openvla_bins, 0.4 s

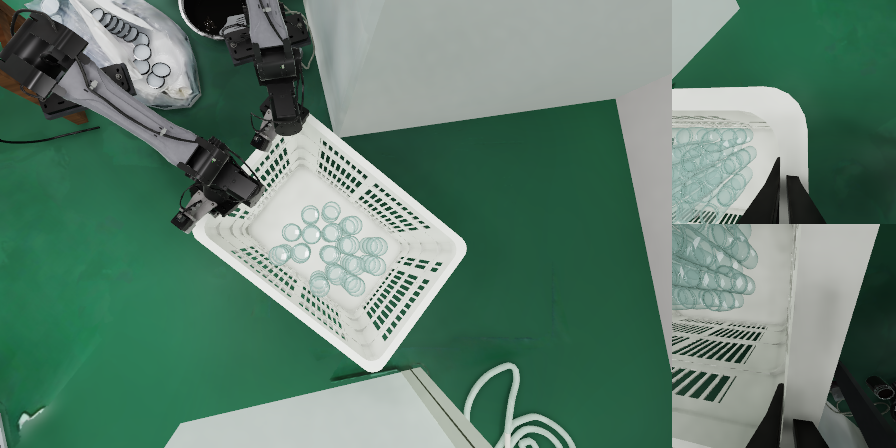R -127 -251 806, -7 21 98, -83 -55 6, 6. L -305 -27 772, -35 50 79, -79 -61 3, 4. Camera 1110, 10 -5 -99

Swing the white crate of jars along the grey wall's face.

118 126 128 128 128 121 0 125 129 128 132 124 120 0
